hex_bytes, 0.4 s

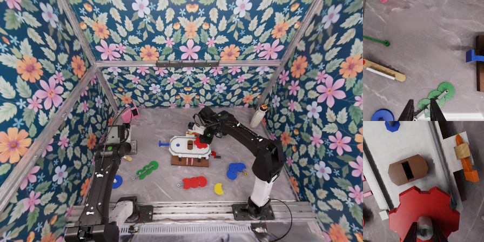R 122 731 460, -24 96 13, 42 -2 91, 18. L -258 670 385, -1 82 57, 100 -1 2, 20. Camera 883, 0 77 64, 100 0 0

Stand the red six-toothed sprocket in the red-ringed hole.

7E47F887A800800800F62800800800800800800C82
